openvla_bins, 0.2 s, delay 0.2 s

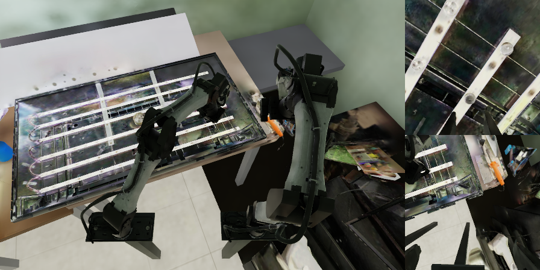R 231 -63 738, -2 12 99, 100 -2 3, 92. L 45 -70 1034, 16 34 93, 80 51 -32, 27. Camera 881, 2 -53 -85

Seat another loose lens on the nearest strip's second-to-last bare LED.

128 128 128 128 128 128 255 127 118 115 134 130 124 81
